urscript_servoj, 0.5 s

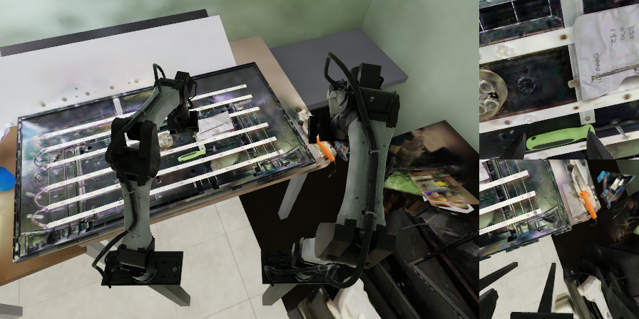R joints -12 78 99 -86 -5 -12, 273 -274 296, 43 0 -90, 2 -100 1, 92. L joints -11 126 108 -65 1 -18, 450 138 70, 13 -4 -99, 11 -99 5, 52. Camera -171 -22 881, 53 -3 -85, -1 -100 2
servoj([-0.2162, 1.3666, 1.7237, -1.4969, -0.0817, -0.2131]) # right
rq_move(0) # right
servoj([-0.1956, 2.2041, 1.8934, -1.1332, 0.0183, -0.3151]) # left
rq_move(111) # left

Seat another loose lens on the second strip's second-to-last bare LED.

servoj([-0.0414, 2.2112, 1.9766, -1.2200, 0.0129, -0.3469]) # left
rq_move(108) # left
